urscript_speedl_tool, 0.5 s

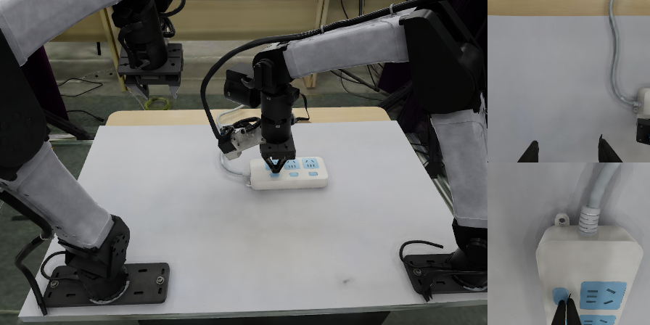R 71 515 521, 5 100 -2, -4 2 100, 0. L -153 349 551, -1 94 33, 100 0 3, 45. Camera 562, 0 69 72, 100 -1 0

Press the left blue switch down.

speedl(in_tool([-0.003, -0.003, 0.023, 0.05, -0.05, 0.01]), a=5) # right
rq_move(255) # right
speedl(in_tool([0.000, -0.001, 0.000, 0.00, 0.00, 0.00]), a=5) # left
rq_move(128) # left
